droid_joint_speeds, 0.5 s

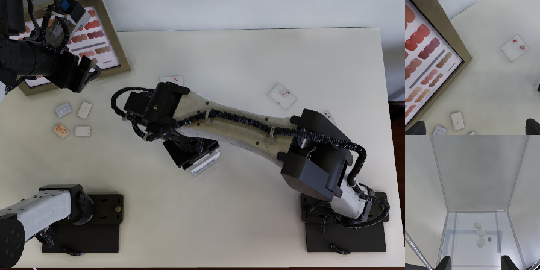R joints 67 123 103 -84 -8 33, 115 25 78, -22 -17 -96, 55 -83 2, 41. L joints 1 76 74 -66 18 30, 291 260 207, 35 -31 -88, -57 -82 7, 83. Camera 2 0 851, 20 2 -98, -1 -100 -3

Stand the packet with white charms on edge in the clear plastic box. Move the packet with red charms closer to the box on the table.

[0.00, -0.01, -0.02, 0.01, 0.00, 0.00, 0.61, 0.32, 0.10, 0.62, -0.36, -0.21, -0.39, 0.00]
